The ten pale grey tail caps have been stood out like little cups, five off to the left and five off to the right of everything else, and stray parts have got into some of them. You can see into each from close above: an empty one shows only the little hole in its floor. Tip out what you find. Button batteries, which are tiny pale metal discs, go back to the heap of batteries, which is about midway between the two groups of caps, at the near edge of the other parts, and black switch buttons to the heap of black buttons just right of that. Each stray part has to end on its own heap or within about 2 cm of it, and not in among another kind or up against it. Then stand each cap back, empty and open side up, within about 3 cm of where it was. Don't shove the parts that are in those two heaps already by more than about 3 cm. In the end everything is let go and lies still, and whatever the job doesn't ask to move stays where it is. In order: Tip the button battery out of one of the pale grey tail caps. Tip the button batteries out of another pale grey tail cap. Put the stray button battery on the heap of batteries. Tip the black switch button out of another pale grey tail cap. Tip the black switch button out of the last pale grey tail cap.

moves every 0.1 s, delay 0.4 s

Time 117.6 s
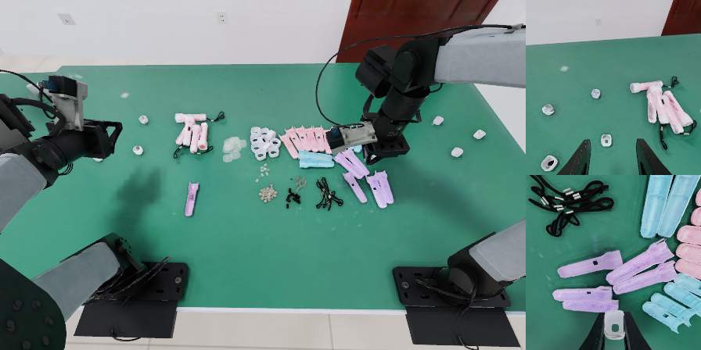C559 R561617331496600498498502600018 L413599344513546588599500486043

R516493504505521520500
R516492505506521520500
R516491504507520520500
R515491505507520520500
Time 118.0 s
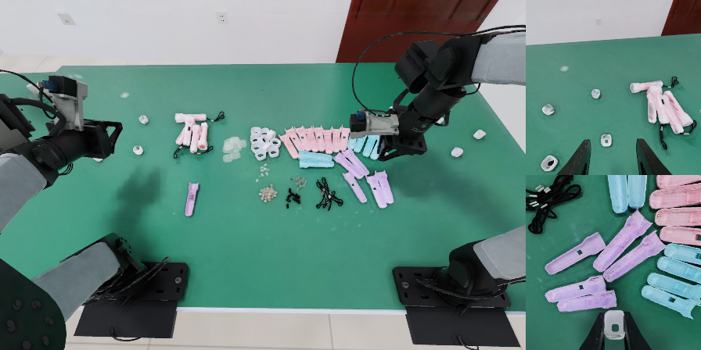C559 R569617334480598503520501598018 L413599344513546588599500486043

R515492505508520519500
R515492506509520519500
R516491506510520518500
R516490506510520518500
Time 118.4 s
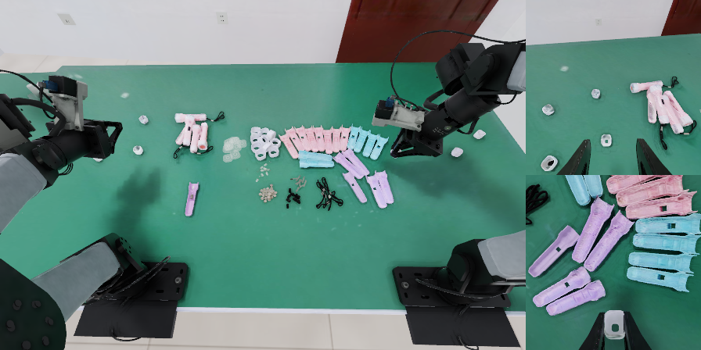C559 R578617337467593515542500591018 L413599344513546588599500486043

R516490506511520517500
R516490506512520516500
R516491505512520516500
R516491505512520516500
